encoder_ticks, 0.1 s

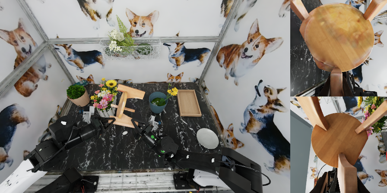R joints 59 73 22 67 12 99, 214 5 269, 64 73 26, 1 33 -95, 40. L joints -38 44 48 -23 12 -72, 212 98 298, 62 -73 -30, 1 -38 93, 15. Camera -60 -50 794, 64 -1 -77, -2 -100 0
2715,2874,2293,2805,2182,3178,40,1621,2544,2596,1790,2180,1227,15

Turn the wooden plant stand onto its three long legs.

2697,2768,2204,2785,2170,3186,40,1624,2539,2596,1790,2191,1254,0
